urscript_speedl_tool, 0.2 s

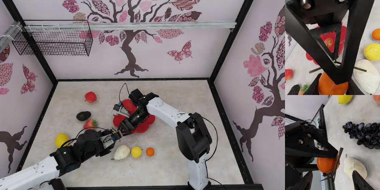R -108 723 361, -72 54 -43, 15 74 66, 69. L -140 732 350, 51 55 66, 46 48 -75, 37. Camera 889, 0 77 64, 100 0 0

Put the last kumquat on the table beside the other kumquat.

speedl(in_tool([-0.001, 0.003, 0.087, 0.02, -0.03, 0.04]), a=5) # right
rq_move(65) # right
speedl(in_tool([0.000, 0.000, 0.000, 0.00, 0.00, 0.00]), a=5) # left
rq_move(220) # left
